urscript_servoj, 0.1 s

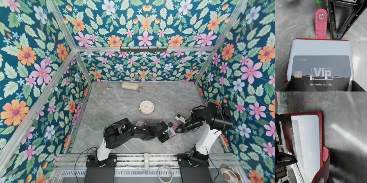R joints -18 113 47 -57 -45 -50, 197 -246 10, -16 79 -59, 21 -56 -80, 0. L joints -68 116 61 9 -2 -2, 187 -148 26, 29 -63 -72, -91 -41 -1, 84. Camera -110 62 911, 62 0 -78, 0 -100 0
servoj([-0.3088, 1.9805, 0.8167, -0.9881, -0.7898, -0.8687]) # right
rq_move(255) # right
servoj([-1.1891, 2.0282, 1.0602, 0.1655, -0.0399, -0.0276]) # left
rq_move(29) # left

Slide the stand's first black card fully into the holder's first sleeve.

servoj([-0.3097, 1.9829, 0.8223, -0.9831, -0.7794, -0.8773]) # right
servoj([-1.1913, 2.0442, 1.0264, 0.2579, -0.0421, -0.0287]) # left
rq_move(84) # left
